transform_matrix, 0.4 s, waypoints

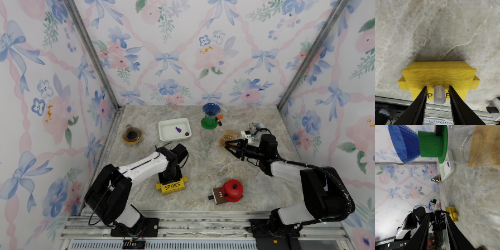R 332 -120 157, 41 89 -20, -10 -17 -98, 30. L 194 160 50, 2 1 -100, 28 -96 0, 39. Camera -120 83 879, 63 0 -78, 0 -100 1
right matrix: 0.905 -0.097 0.415 0.332 -0.426 -0.171 0.889 -0.120 -0.015 -0.981 -0.196 0.157; gripper: 0.030
left matrix: 0.961 0.278 0.018 0.194 0.278 -0.961 0.005 0.160 0.019 0.000 -1.000 0.050; gripper: 0.039

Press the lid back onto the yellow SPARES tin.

right matrix: 0.905 -0.099 0.415 0.332 -0.426 -0.171 0.888 -0.120 -0.017 -0.980 -0.197 0.157
left matrix: 0.965 0.263 0.019 0.193 0.263 -0.965 0.003 0.158 0.020 0.002 -1.000 0.069; gripper: 0.040
